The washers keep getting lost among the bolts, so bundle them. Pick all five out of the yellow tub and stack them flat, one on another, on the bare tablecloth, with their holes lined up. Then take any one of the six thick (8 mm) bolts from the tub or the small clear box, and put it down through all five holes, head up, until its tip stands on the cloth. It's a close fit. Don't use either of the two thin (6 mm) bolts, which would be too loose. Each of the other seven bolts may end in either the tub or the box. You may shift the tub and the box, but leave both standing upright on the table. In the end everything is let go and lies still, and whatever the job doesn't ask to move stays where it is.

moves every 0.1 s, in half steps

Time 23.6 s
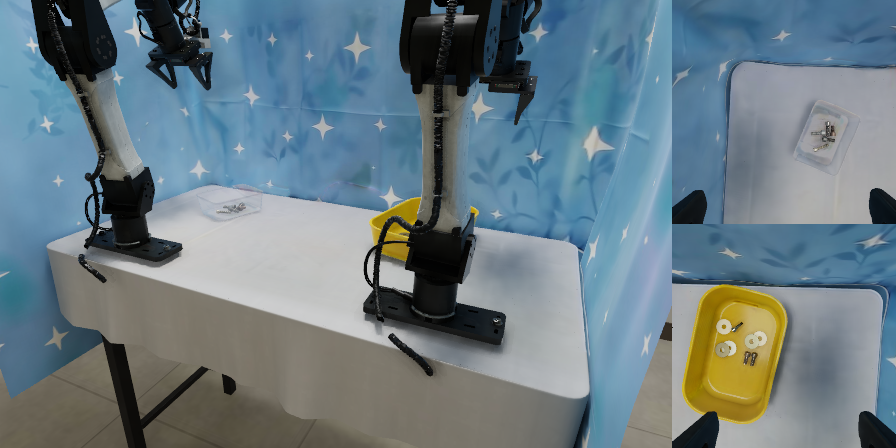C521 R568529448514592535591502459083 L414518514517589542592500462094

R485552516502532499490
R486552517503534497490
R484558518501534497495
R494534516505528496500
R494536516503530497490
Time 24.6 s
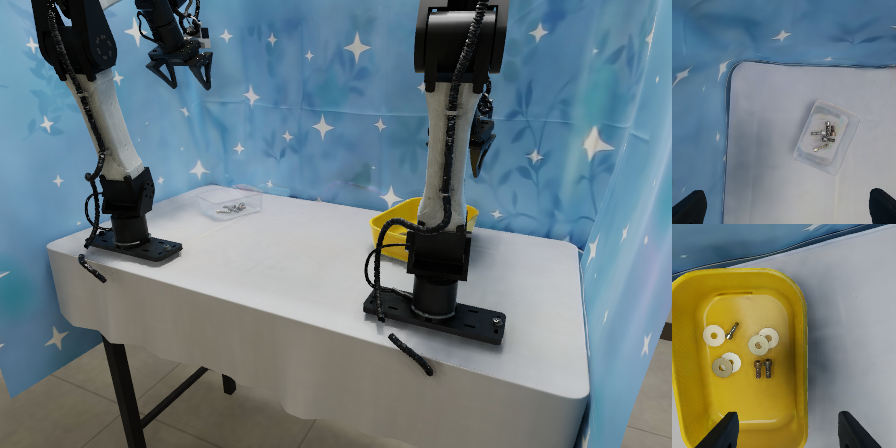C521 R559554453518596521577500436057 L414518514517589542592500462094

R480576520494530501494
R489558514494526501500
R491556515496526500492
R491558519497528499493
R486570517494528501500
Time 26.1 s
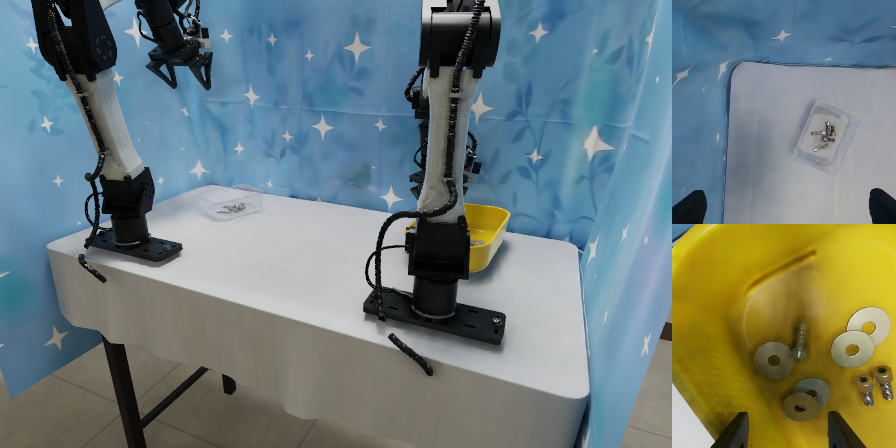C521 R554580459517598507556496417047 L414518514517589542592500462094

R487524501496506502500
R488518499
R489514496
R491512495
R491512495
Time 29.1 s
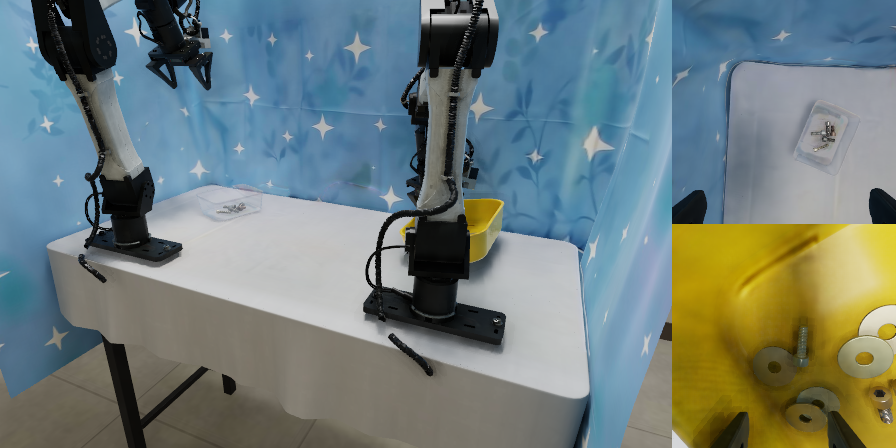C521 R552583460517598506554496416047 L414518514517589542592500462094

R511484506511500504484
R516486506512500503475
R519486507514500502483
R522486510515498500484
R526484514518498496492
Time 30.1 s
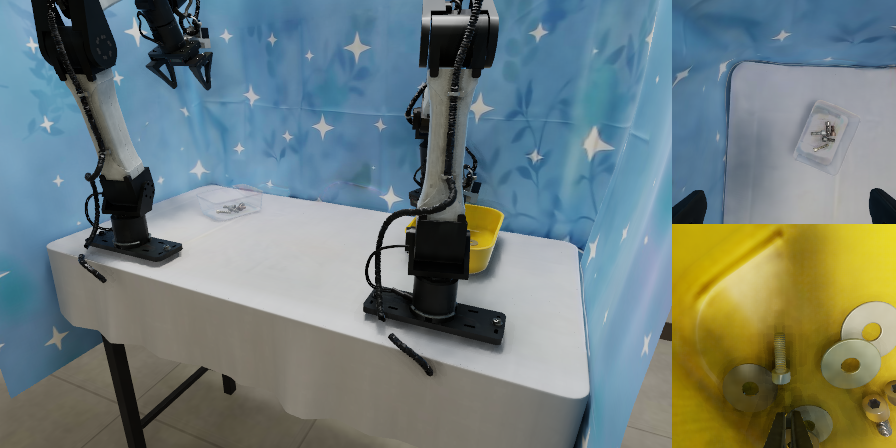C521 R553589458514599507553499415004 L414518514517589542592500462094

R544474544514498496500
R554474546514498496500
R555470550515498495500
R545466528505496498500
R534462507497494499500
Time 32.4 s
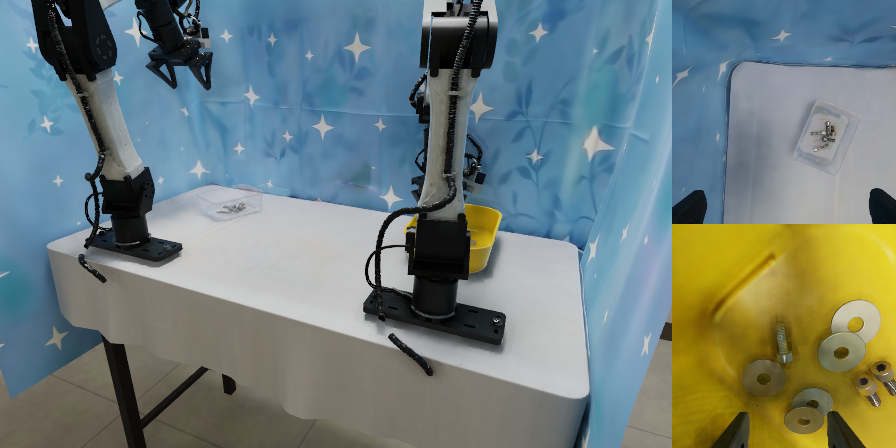C521 R553584461510599503545498411046 L414518514517589542592500462094

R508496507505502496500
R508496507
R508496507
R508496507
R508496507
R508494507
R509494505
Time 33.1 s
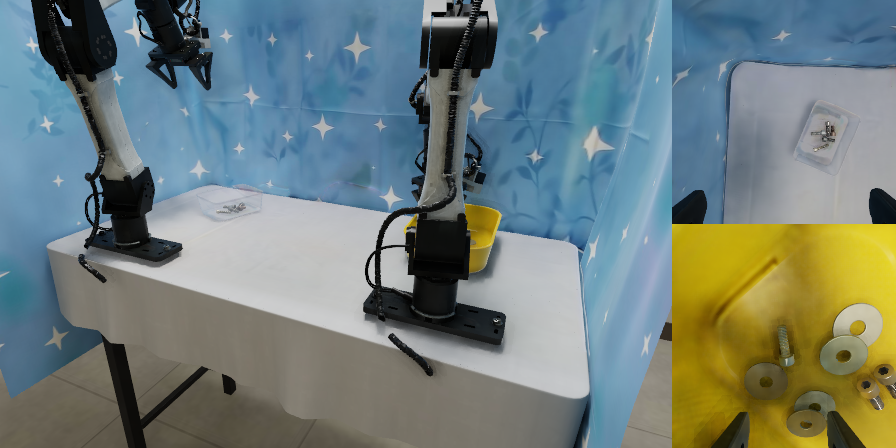C521 R553584462510599504545499411046 L414518514517589542592500462094

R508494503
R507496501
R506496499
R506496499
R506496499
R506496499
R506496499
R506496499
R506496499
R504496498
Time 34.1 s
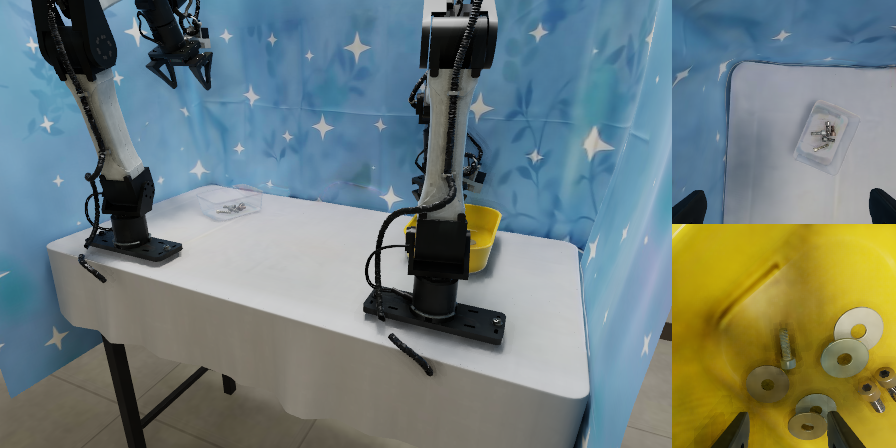C521 R554584462511599505545499411046 L414518514517589542592500462094

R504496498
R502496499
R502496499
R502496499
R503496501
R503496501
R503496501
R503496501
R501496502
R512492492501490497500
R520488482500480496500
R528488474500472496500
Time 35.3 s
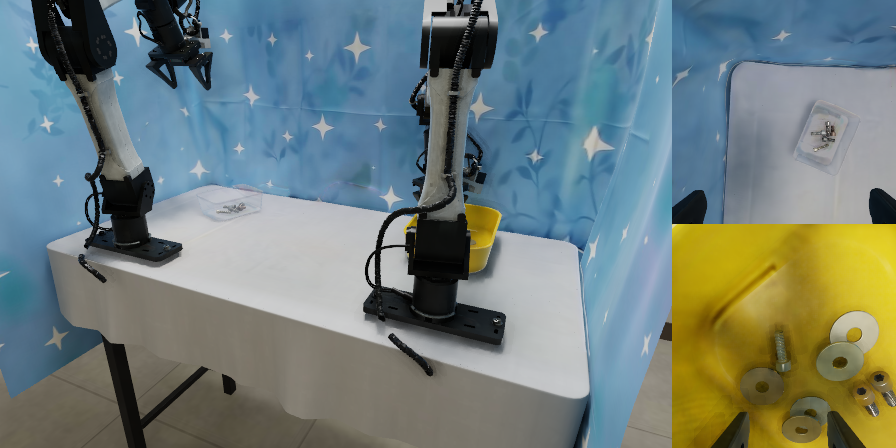C521 R555584460512599504548498412046 L414518514517589542592500462094

R531484473502470495500
R529484478504470494500
R522488486504474494500
R517492490505476496500
R516494493505478496500
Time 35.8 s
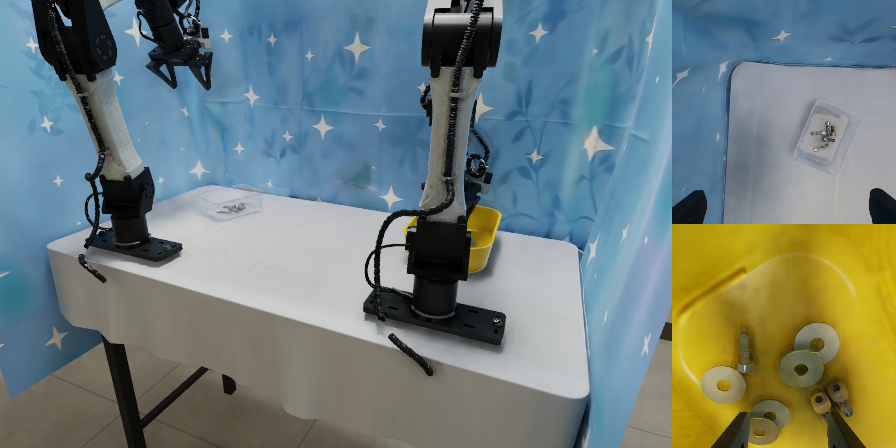C521 R559584455513599505559496419046 L414518514517589542592500462094

R516494493505480496500
R517492494506480495500
R517492494506482495500
R514492498505486498500
R510490502505490498500
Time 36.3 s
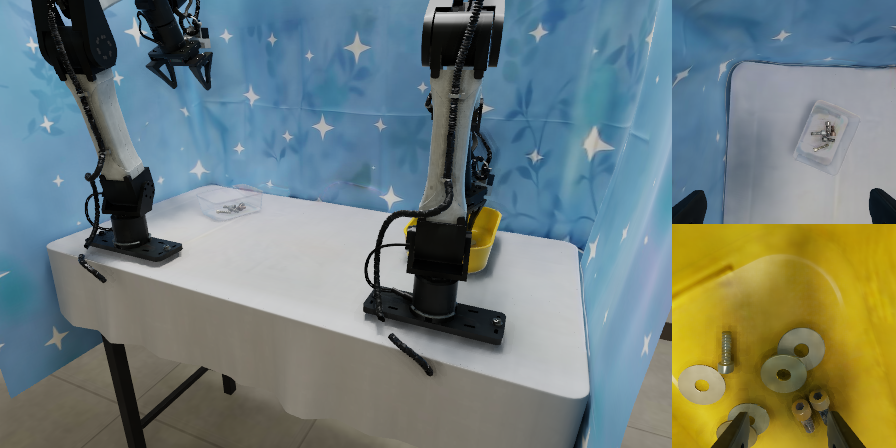C521 R561585453514599506565495424046 L414518514517589542592500462094

R507490506505492498500
R504490505505494498500
R503490503505496498500
R503490503504496498500
R503490503504496498500
R503488503505496498500
R503488503506496499500
R503488503506496499500
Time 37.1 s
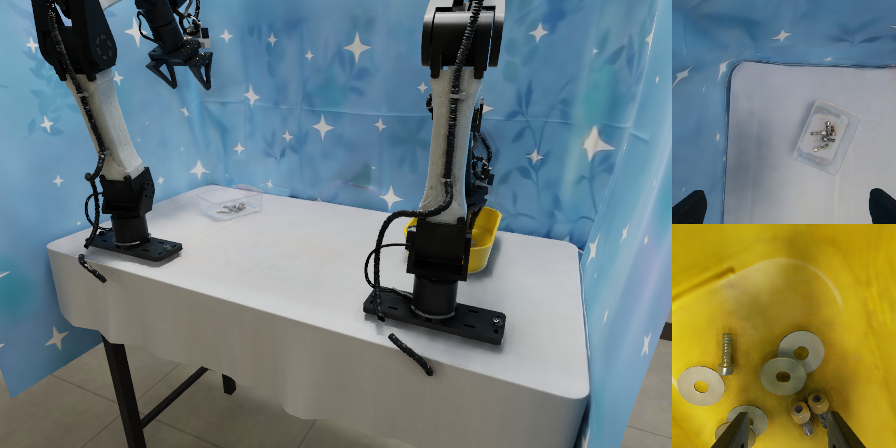C521 R561585453514599507566495425046 L414518514517589542592500462094

R502490504504496500500
R502490504
R502490504
R509506509504502498500
R514518511502506499500
R517528514502510499500
R518536510500512500500
R515532509500514500500
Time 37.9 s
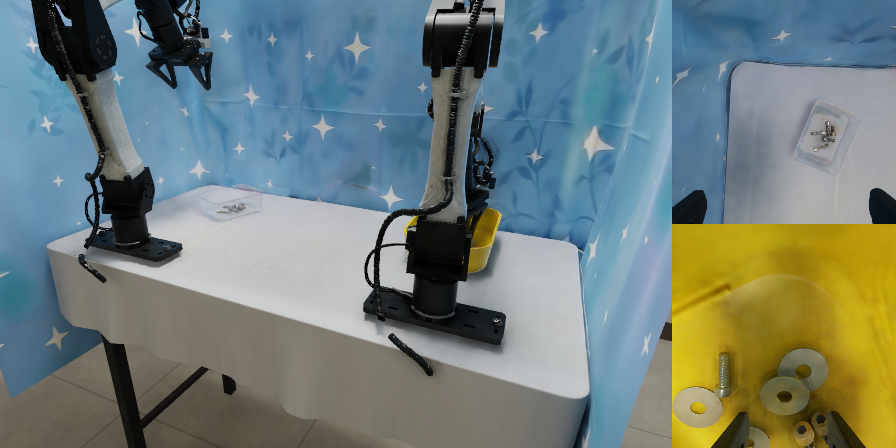C521 R563588455515599507564495424046 L414518514517589542592500462094

R512522508501512502500
R509522505501508502500
R508522503
R506524504
R504522500
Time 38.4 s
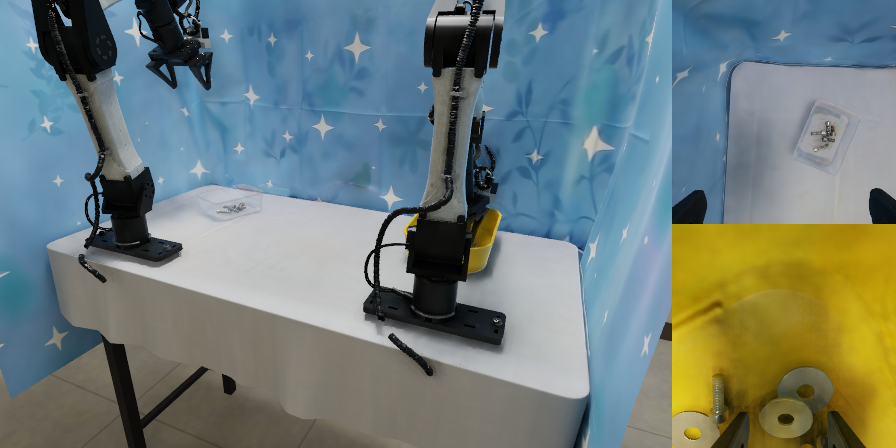C521 R564590456515599507562496422046 L414518514517589542592500462094

R504518500
R504512498
R503508501
R500504504503502501500
R500504504
R502504504
R502504504
R502504504
R502504504
R502504504
R502504504
R501504502
R500504500
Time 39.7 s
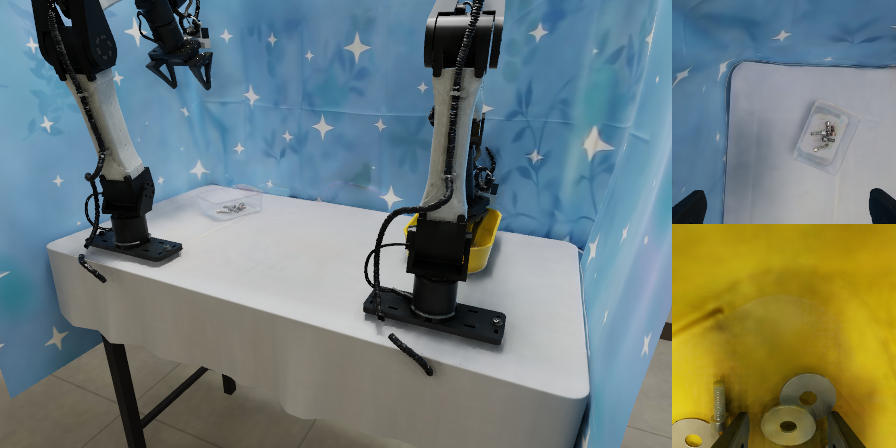C521 R564591457516598508562496421046 L414518514517589542592500462094

R499504498
R499504498
R499504498
R499504498
R497502499500500500495
R498500501500500500495
R500500500500500500491
R497500499500500500491
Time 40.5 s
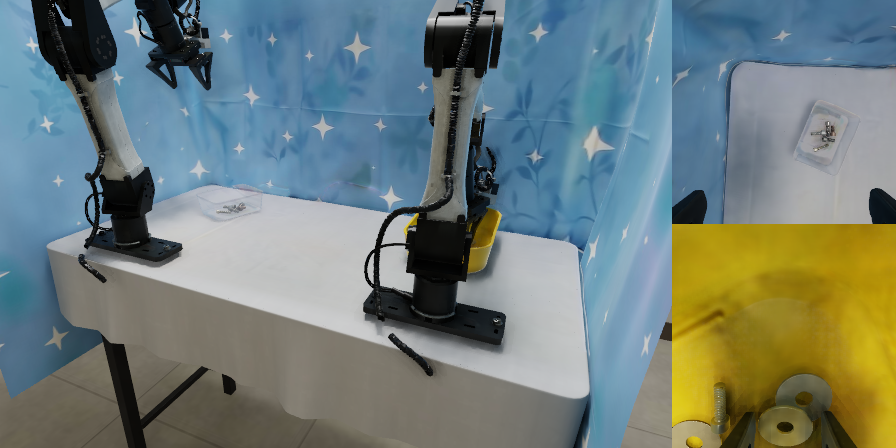C521 R565591457516598508561497421037 L414518514517589542592500462094

R497500499498498501491
R496500500499498503491
R494500501499498503491
R494500501499498503491
R494500501499498503495
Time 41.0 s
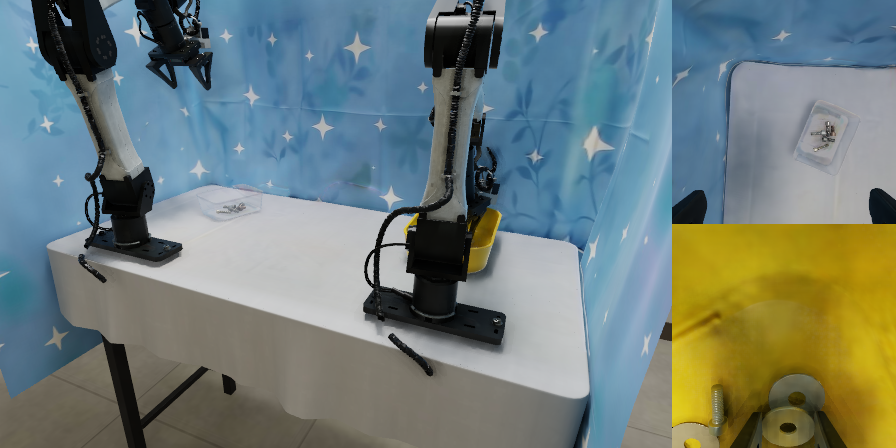C521 R565591457517598508561496421031 L414518514517589542592500462094

R494500501499498503495
R493478499499498503495
R490458498499498503506
R471420498
R450384501
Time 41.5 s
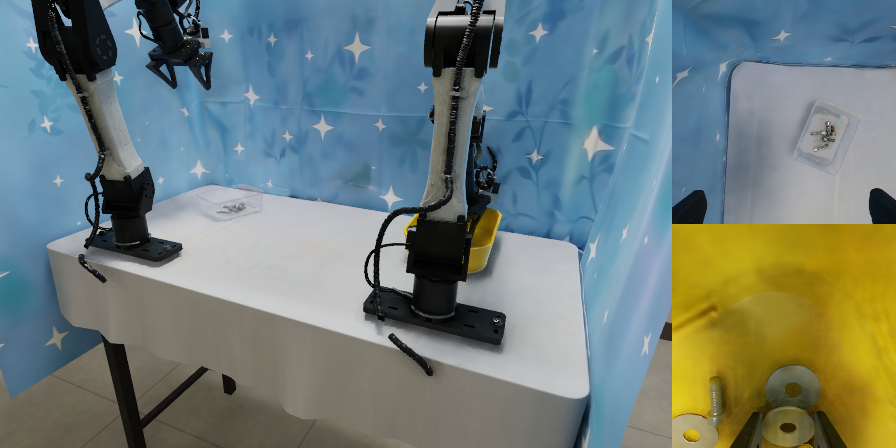C521 R564588456516598507560496420031 L414518514517589542592500462094

R431380507503500503500
R417398505501502506500
R412426494494506507500
R409450493491508509500
R406460501494508507500
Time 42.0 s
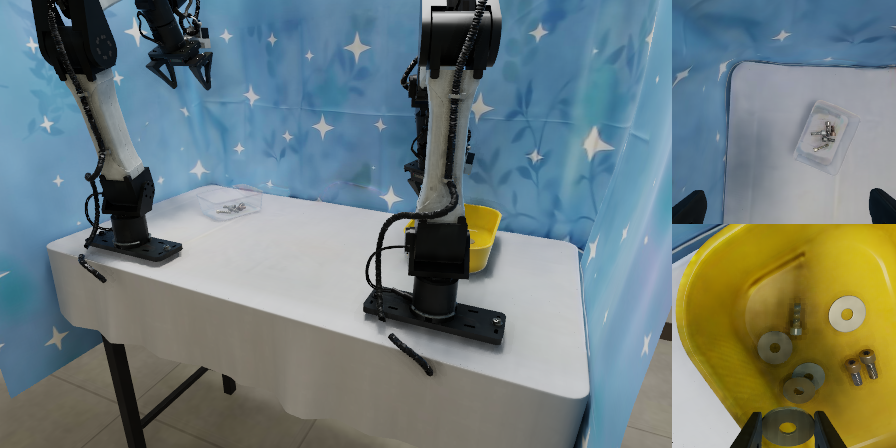C521 R548574461514599510561499421031 L414518514517589542592500462094

R407468507496508506500
R433478502496508506500
R435484503494508505500
R428486506492508506500
R412484514494506505500
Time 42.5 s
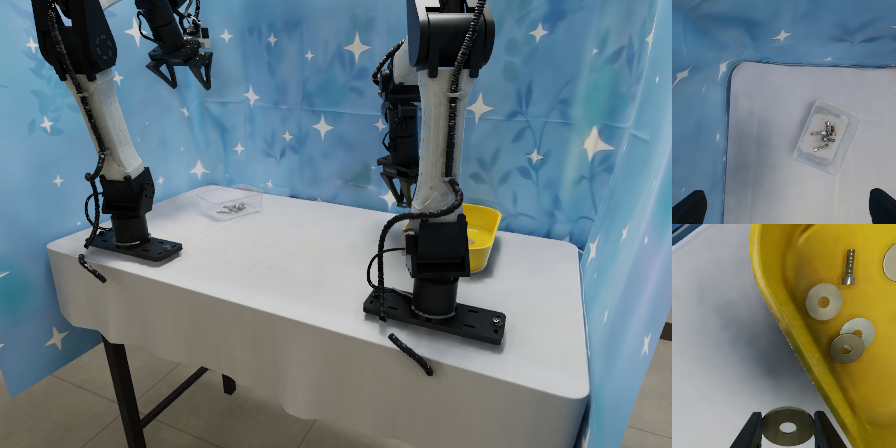C521 R534573464511599509559501419031 L414518514517589542592500462094

R430484510495504504500
R435492501494508505500
R436500498494508505500
R428504502494508505500
R432500500494504505500
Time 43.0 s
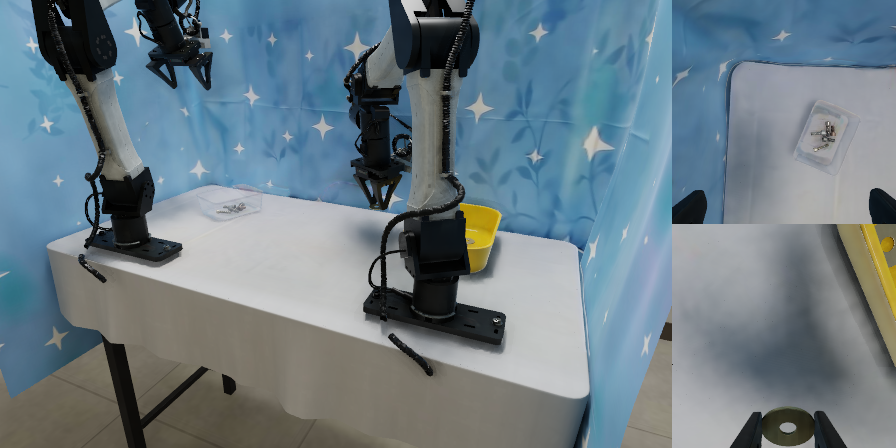C521 R520576466509599507557501418031 L414518514517589542592500462094

R449504499496504506500
R465508496497504503500
R472514495
R473518495499502503500
R478520490
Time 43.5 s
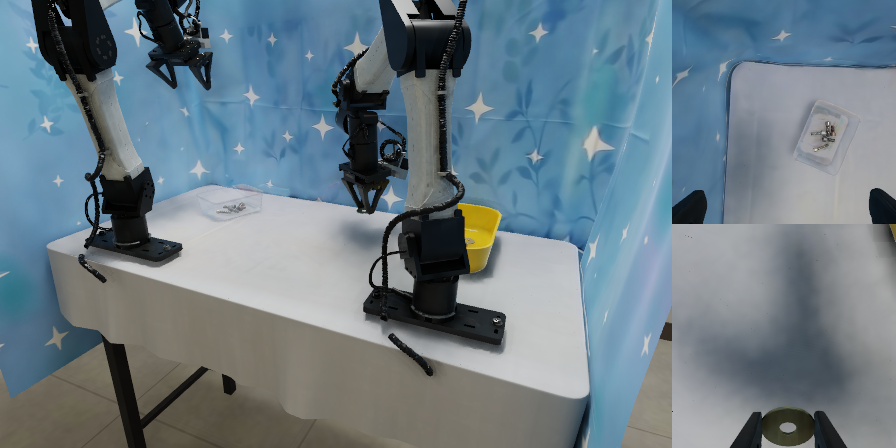C521 R515578467507599507555502416031 L414518514517589542592500462094

R481518487
R482516489
R480516489
R482518489
R483514488
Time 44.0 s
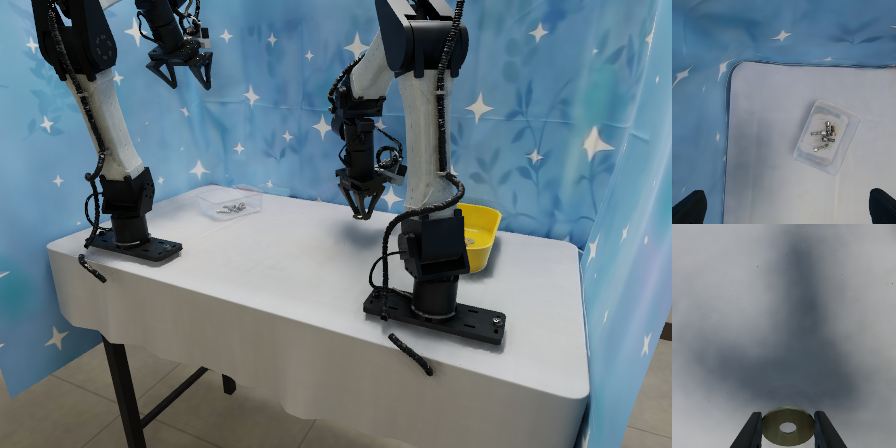C521 R513581466507599508554503416031 L414518514517589542592500462094

R488510488
R489504490
R491502489495498502500
R492502488494498501500
R492502488494496501500
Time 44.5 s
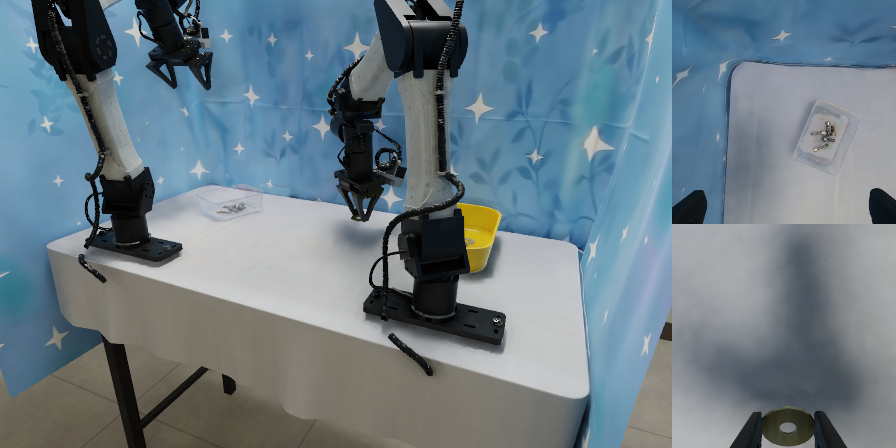C521 R512582466506600508553504416031 L414518514517589542592500462094

R492502488494496501500
R492502488496496500500
R494502487496496500500
R495502489496496500500
R494500487495496498500
R493500490496496500500
R495500489496496500500
R495500489496496500500
R495500489495496498500
R490512487493496499500
R485524487490494498500
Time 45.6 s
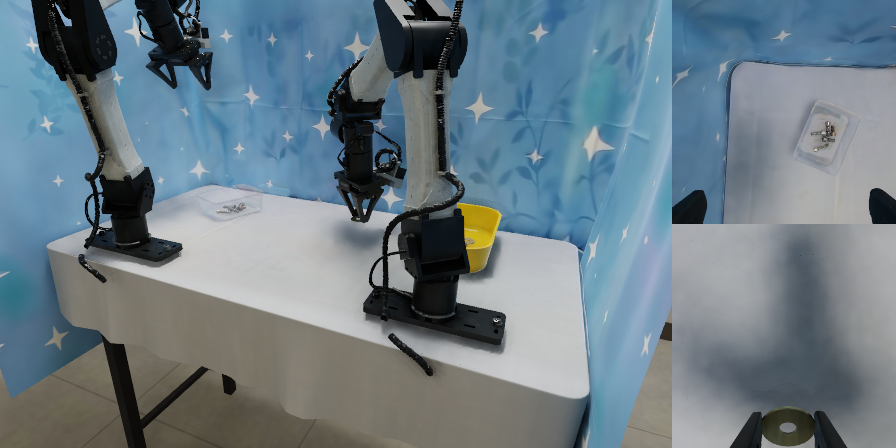C521 R512583466506600508554503416031 L414518514517589542592500462094

R485534491491494500500
R486534493493496499500
R489528496496496500500
R489520496
R489518496
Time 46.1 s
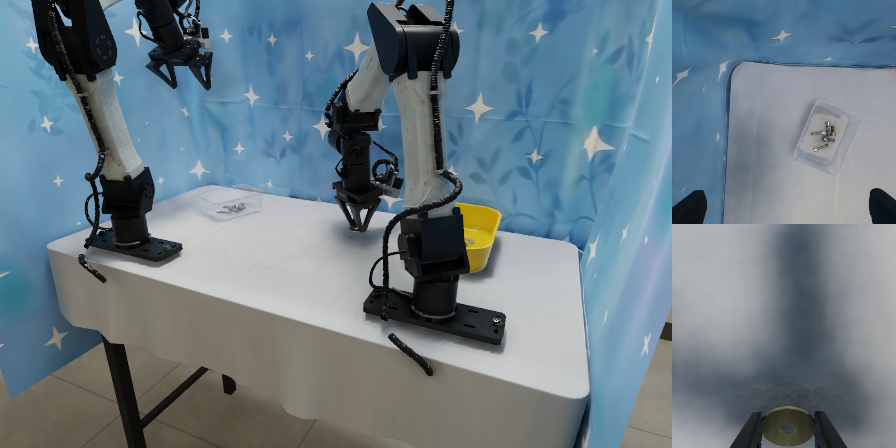C521 R511588467506600506554502416031 L414518514517589542592500462094

R490518493496496500500
R491520491496496500500
R492516488496496500500
R492510488496496500500
R491504491496496500500
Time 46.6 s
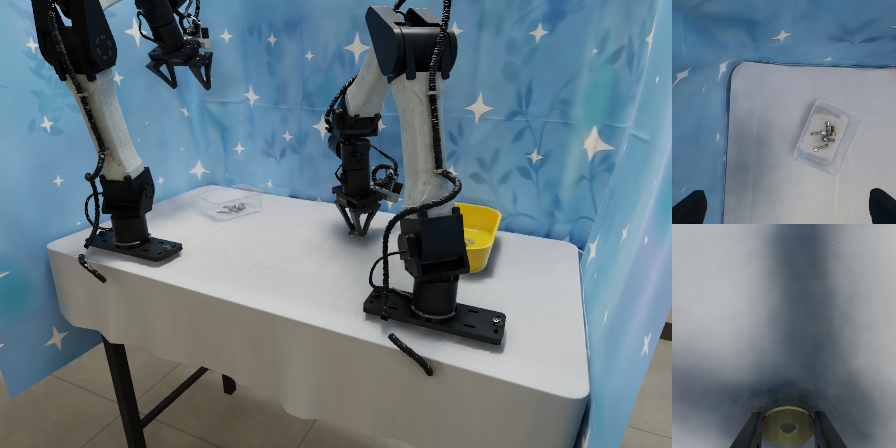C521 R511591467506600506554502416031 L414518514517589542592500462094

R496502491495498498500
R500504491495498498500
R500502491495498498500
R500502491495498498500
R498502490495498498500
R498502490495498498500
R498502490495498498500
R500500491495498498500
R500500491495498498500
R500500491
R499500492
R499500492
R500500491
R499498492
R499498492
R499498492496498500514
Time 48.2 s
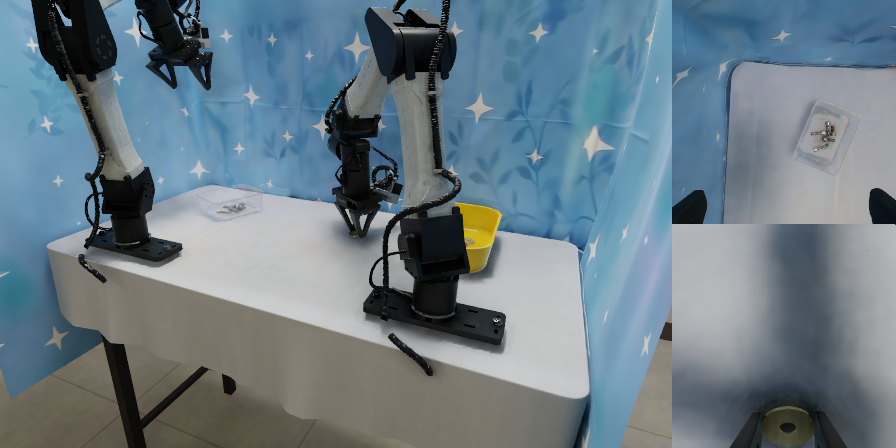C521 R511591467506600506554502416033 L414518514517589542592500462094

R499498492496498500513
R499498492496498500508
R499498492
R499498492
R499498492
R499478492
R499456492
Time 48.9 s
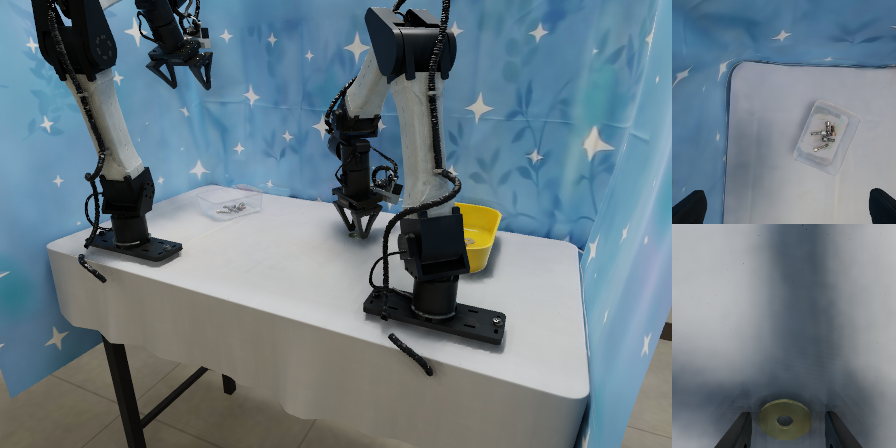C521 R511591466506600504554500416044 L414518514517589542592500462094

R511420491497508499500
R522388495500518500500
R545380488503532501500
R567384483503542503500
R588418476500550504500
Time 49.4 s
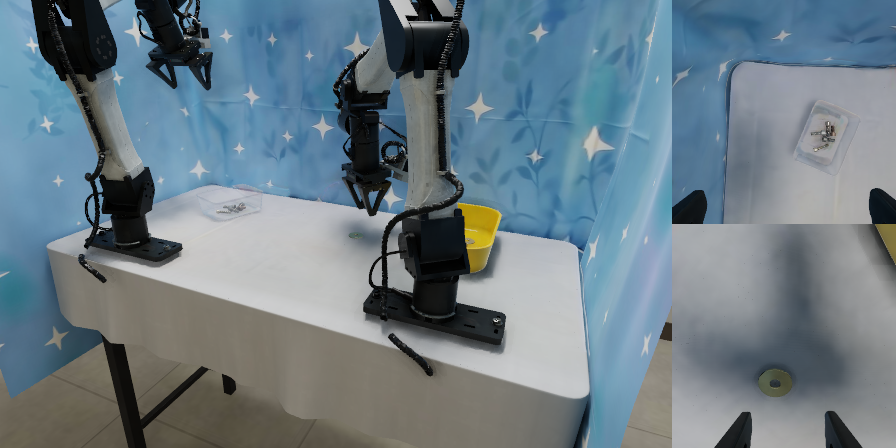C521 R518577466506600502542500409044 L414518514517589542592500462094

R593446473497550503500
R563464480499536503500
R562472481502534504500
R568474480503536503500
R557476481503532503500
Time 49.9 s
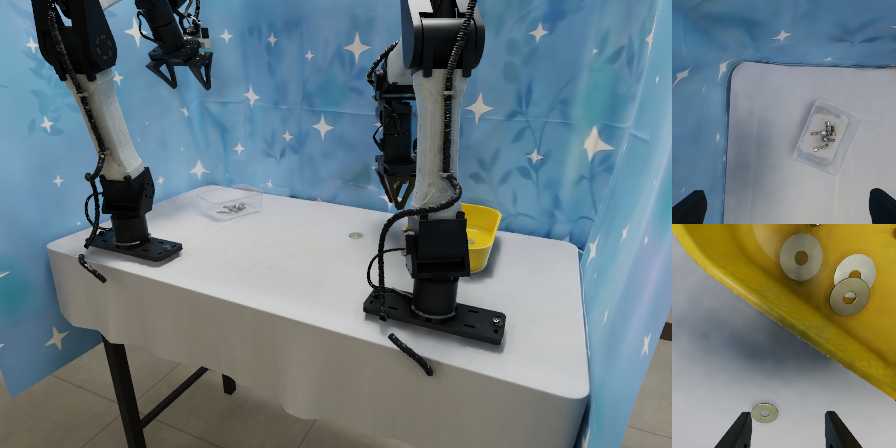C521 R533574464504600499517499401044 L414518514517589542592500462094

R569480478502536504500
R570482475502538504500
R557484476502532504500
R565486475501536502500
R568488476502538504500
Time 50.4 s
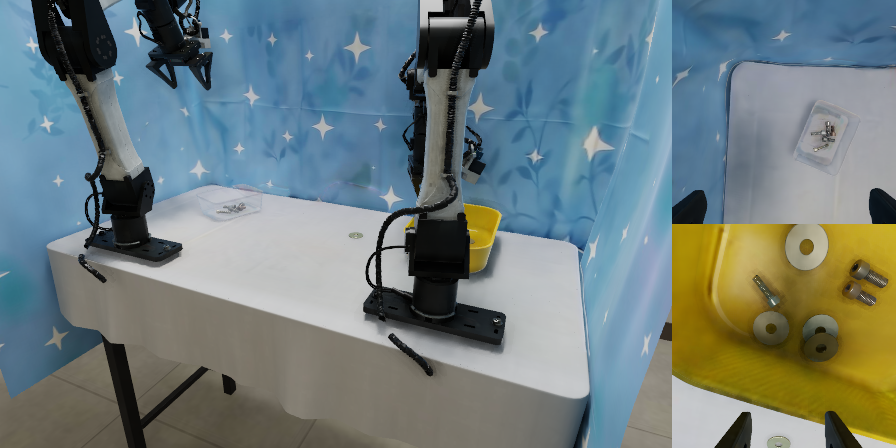C521 R546574462503600498494499400044 L414518514517589542592500462094

R551488477502530504500
R554502478501532502500
R546512479501530502500
R543518483501530502500
R540524491503528501500
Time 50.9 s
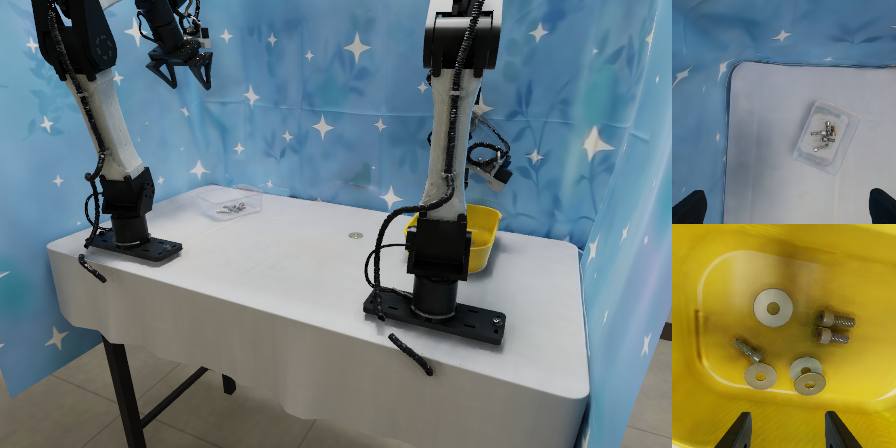C521 R556575458500600496476497403044 L414518514517589542592500462094

R529528500504522500500
R521532502504518500500
R517530503504514500500
R518524505504514500500
R516522506504512500500
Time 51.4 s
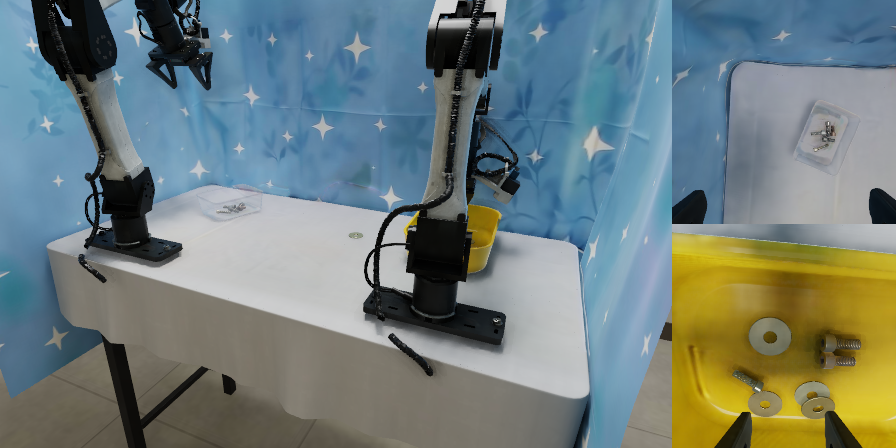C521 R560580458500600497465497406044 L414518514517589542592500462094

R515522504504512500500
R513522501503512501500
R513520501503510501500
R512514501502508499500
R507510501502506499500
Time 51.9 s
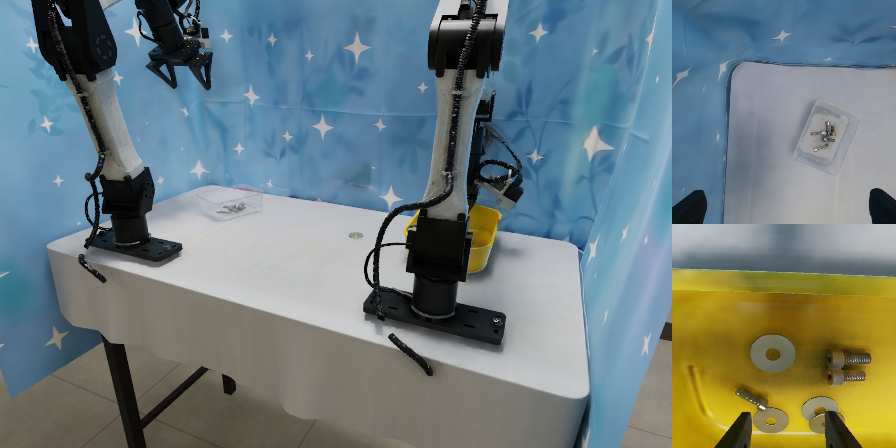C521 R562583458499600498461497408044 L414518514517589542592500462094

R505508502
R504506500
R504506500
R504506500
R504506500
R504506500
R504506500
R504506498
R504504498
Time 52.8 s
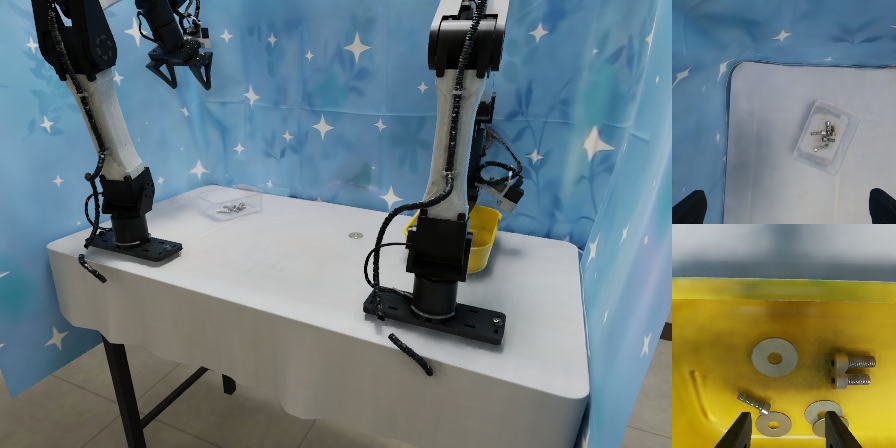C521 R563583458499600498460498408044 L414518514517589542592500462094

hold
hold
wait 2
R517506494500510500500
R530512489500516500500
R530512489500516500500
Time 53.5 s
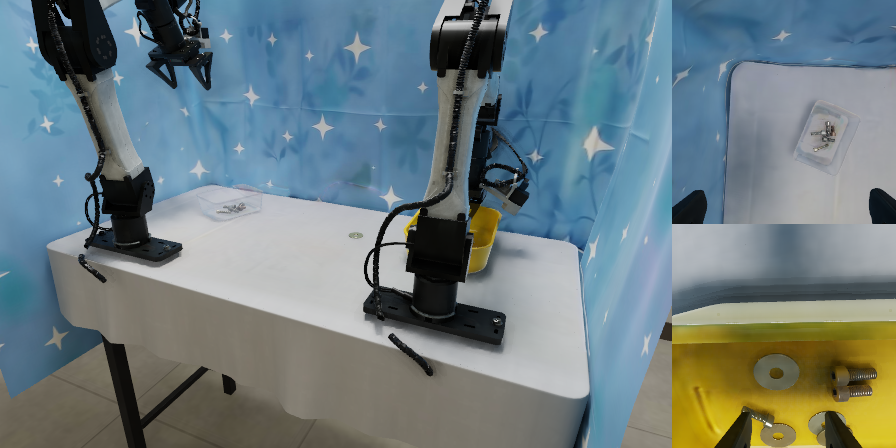C521 R566584457499600498455498411044 L414518514517589542592500462094

R520518495500510500500
R509520505
R506522508502502499500
R508520507
R508514507
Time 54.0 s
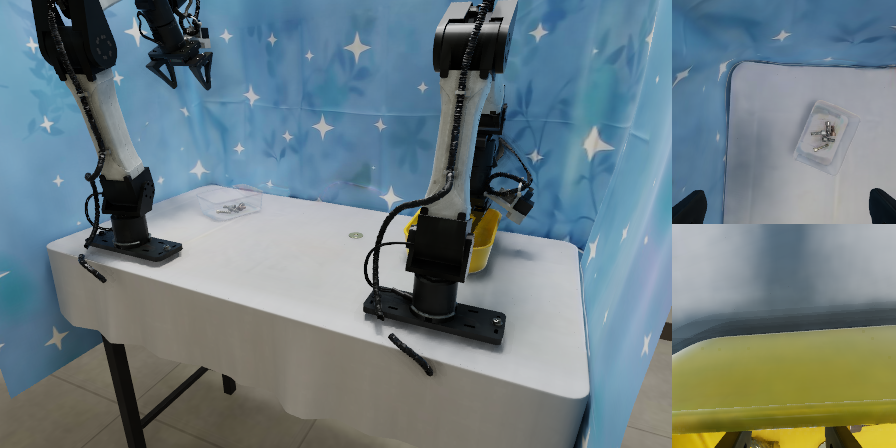C521 R568588457499600498452498412044 L414518514517589542592500462094

R505514506
R502516505
R502518504
R502514504
R502506504
